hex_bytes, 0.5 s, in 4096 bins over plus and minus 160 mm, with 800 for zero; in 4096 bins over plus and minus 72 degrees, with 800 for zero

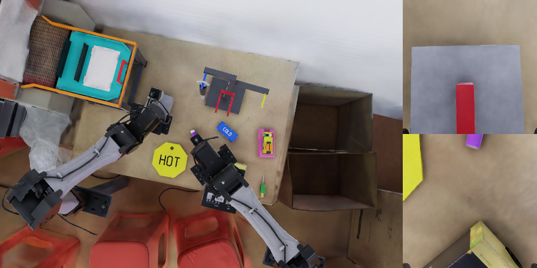R 28 910 -34, -13 98 17, 82 1 58, 87. L -161 944 135, 18 86 48, 94 -1 -34, 91. Camera 1010, 0 100 6, 100 0 0

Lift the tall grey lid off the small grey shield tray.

8008008008008008001197FF800805800800800000
